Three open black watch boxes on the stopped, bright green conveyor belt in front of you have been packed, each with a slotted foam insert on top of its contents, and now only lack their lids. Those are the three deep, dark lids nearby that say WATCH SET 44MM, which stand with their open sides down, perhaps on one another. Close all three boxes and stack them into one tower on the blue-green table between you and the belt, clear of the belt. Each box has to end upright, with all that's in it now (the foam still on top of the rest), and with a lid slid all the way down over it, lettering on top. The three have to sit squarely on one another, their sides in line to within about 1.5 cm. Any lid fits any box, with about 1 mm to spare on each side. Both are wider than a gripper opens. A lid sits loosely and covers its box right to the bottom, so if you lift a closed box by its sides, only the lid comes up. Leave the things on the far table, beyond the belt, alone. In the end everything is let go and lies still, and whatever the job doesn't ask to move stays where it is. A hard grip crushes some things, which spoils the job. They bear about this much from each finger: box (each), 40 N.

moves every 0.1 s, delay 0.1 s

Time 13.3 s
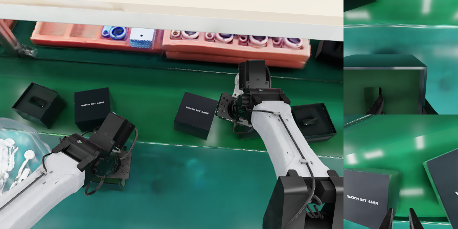C563 R537669345485591538594525476024 L461671307502597523600501490040

L500497501
hold
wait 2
L502506503501500499500
L503512506502500498500
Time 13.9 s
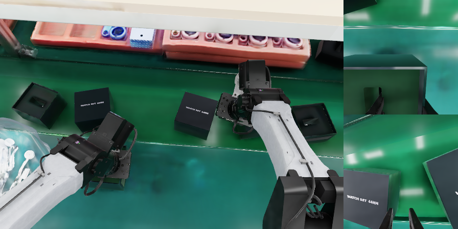C563 R537669345485591538594525476024 L461671307502597524600500490040

L502517504
L501520501
L500518499498500500500
L500516499
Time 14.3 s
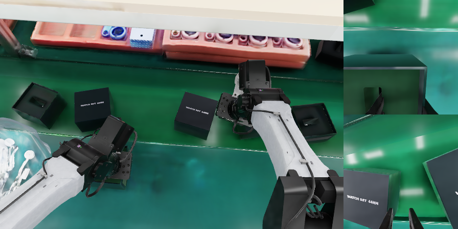C563 R537669345485591538594525476024 L461674307504596526600499490040

L500513499
L500512498
L500510498497500501514
L500510498497500501513
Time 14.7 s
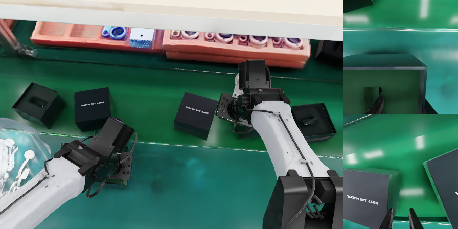C563 R537669345485591538594525476024 L461675308504596527600499490045

L499510497497500501508
L499510497496501501500
L499509496497501501500
L499506496
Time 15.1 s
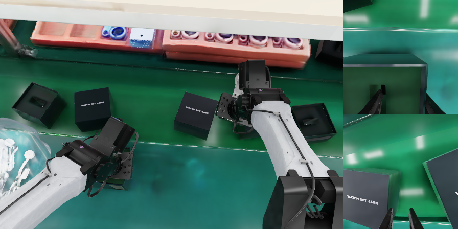C563 R537669345485591538594525476024 L461677308503597525600499490053

L497496494497500501500
L496486492496500502500
L498468493496501501500
L500450496
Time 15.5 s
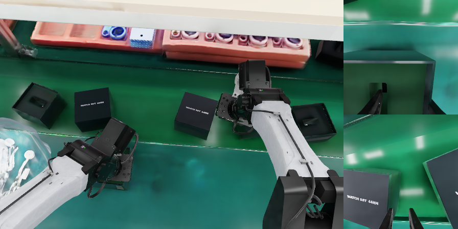C563 R537669345485591538594525476024 L461676306501598522600501490053

L508450509500503497500
L514459518502505495500
L518472523501507495500
L513486515498506497500
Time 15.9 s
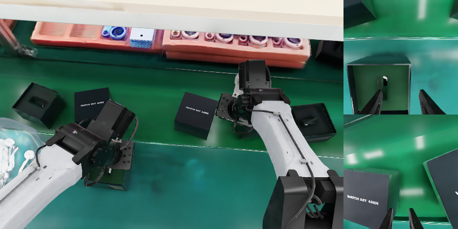C563 R537669345485591538594525476024 L465662313506596527599497488053

L516493519498507496500
L518494523499508495500
L523492532500508494500
L527492537501509492500
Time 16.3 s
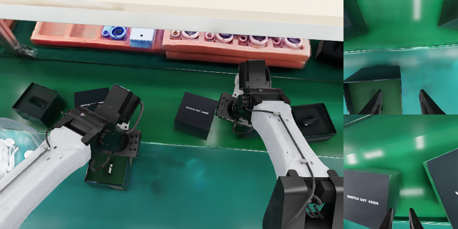C563 R537669345485591538594525476024 L470662320509597524598495482053

L528492538502510491500
L527493536502510491500
L528494537502510491500
L530495539502510491500
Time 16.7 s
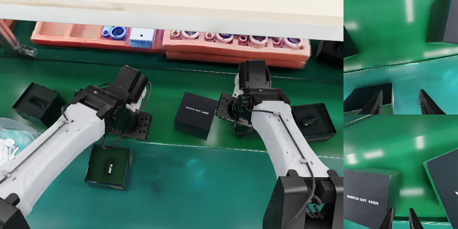C563 R537669345485591538594525476024 L477662332517596523596489475053

L528496536501510491500
L527498536501510492500
L526498536501509492500
L525499534500509492500
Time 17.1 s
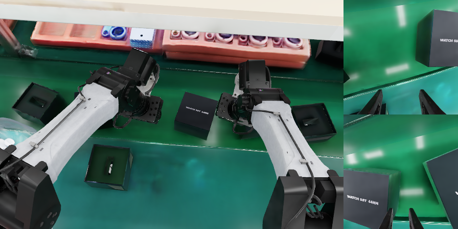C563 R537669345485591538594525476024 L485664344525594523593483468053

L522501530499508493500
L519503524499507494500
L516503519499506495500
L514502515499506495500
